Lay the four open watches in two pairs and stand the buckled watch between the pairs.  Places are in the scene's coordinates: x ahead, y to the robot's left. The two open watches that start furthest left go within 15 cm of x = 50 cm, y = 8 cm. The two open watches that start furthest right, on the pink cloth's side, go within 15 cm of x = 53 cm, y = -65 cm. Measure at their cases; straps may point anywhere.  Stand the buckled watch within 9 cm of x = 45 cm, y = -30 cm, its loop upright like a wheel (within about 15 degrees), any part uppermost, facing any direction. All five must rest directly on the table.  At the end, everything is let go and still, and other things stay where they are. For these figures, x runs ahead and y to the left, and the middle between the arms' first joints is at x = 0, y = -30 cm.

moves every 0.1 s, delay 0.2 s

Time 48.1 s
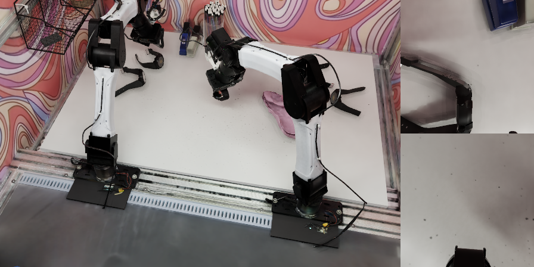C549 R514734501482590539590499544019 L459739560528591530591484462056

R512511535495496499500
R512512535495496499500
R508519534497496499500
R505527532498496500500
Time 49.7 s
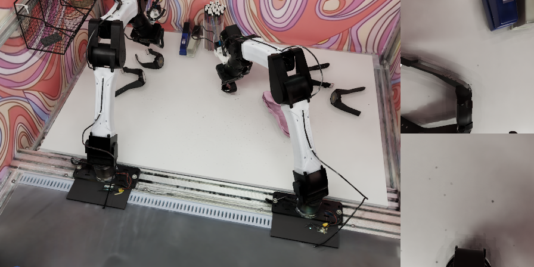C549 R522752526481591537589499546019 L459739560528591530591484462056

R497509497498498499540
R499510497498499499540
R499507497498499499528
R499504497498499499507
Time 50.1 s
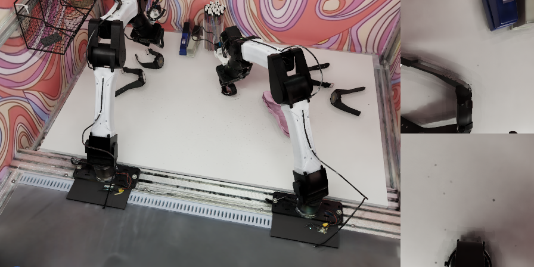C549 R522753525481591537589499546046 L459739560528591530591484462056

R499505497
R499505497
R499505497
R499505497
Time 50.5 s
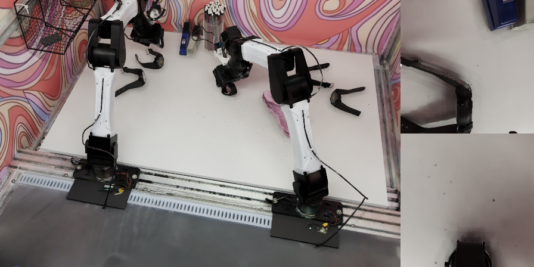C549 R522753525481591537589499546063 L459739560528591530591484462056

R499504497
R499505497
R499505497
R499506497
R499506498
R499505499
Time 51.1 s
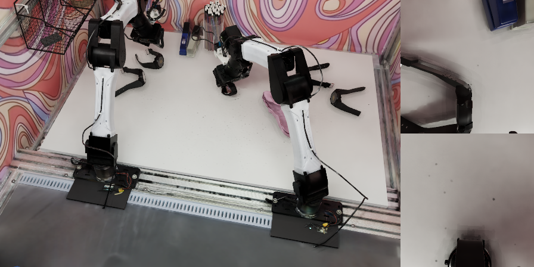C549 R523753525482591536588499547063 L459739560528591530591484462056

R499505499
R500503500
hold
hold
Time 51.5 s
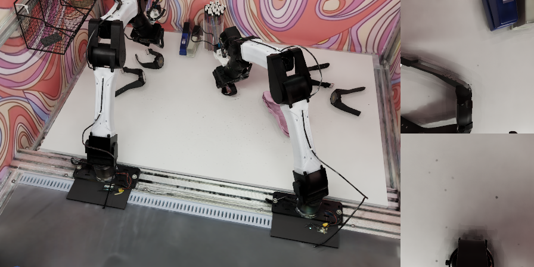C549 R522754525482592535588499547063 L459739560528591530591484462056

hold
R500486500
R500472500
R500458501
R501451499
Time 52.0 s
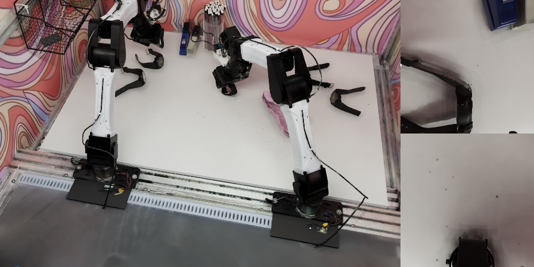C549 R522753525482592535588499547063 L459739560528591530591484462056

R502458495
R504468492497500499500
R505485490496500499500
R504494491496500499500
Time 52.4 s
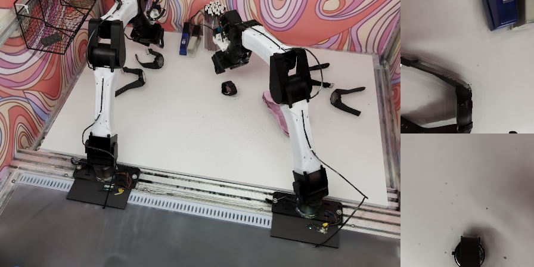C549 R521738527481591538588499547063 L459739560528591530591484462056

R504501492497500499500
R503500495
R502499497
R502499497
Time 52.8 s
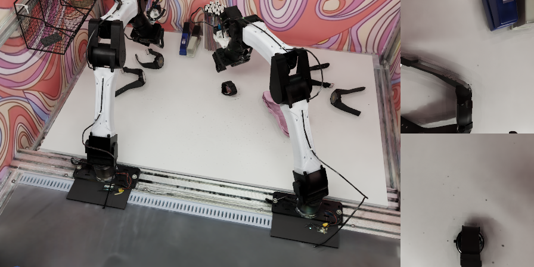C549 R522736526482592535588499547063 L459739560528591530591484462056

R501499498
R501499498
R501499498
R501499498
R501497499
R500496500
R500495500
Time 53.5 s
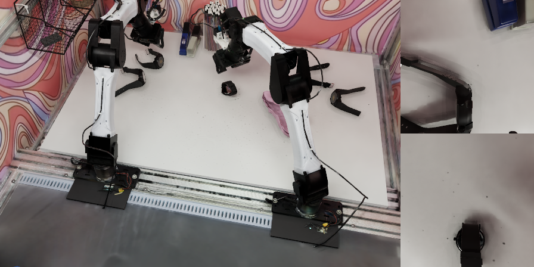C549 R522737525482592534588500547063 L459739560528591530591484462056

R500495500
R500495500
R500494501
R500495501
R500497501
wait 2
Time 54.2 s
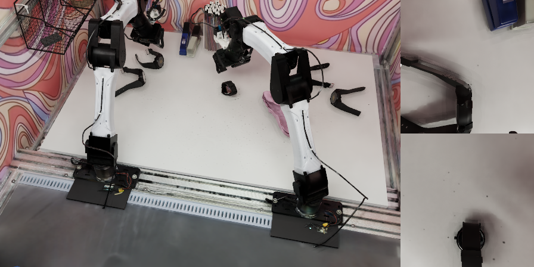C549 R522736525482592534588500547063 L459739560528591530591484462056

hold
hold
hold
hold
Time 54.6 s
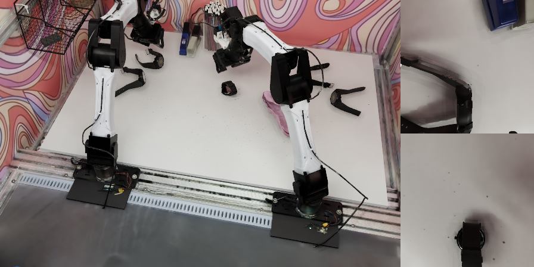C549 R522736525482592534588500547063 L459739560528591530591484462056

done
